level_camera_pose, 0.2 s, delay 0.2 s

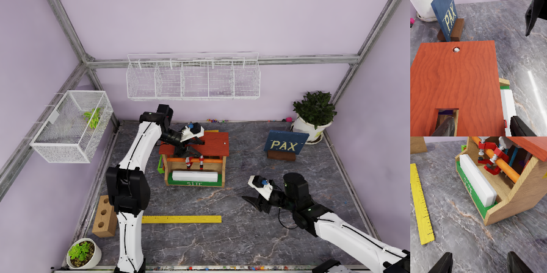R 149 737 339, -77 44 45, 46 -11 88, 53. L -37 673 493, 82 57 -3, -6 3 -100, 52. Camera 872, -1 77 64, 100 2 0
R537684335423544545546489588053 L491668373582557497494503400052

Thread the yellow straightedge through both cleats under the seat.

R518701323454588511512494599052 L477661380579557521526499404052
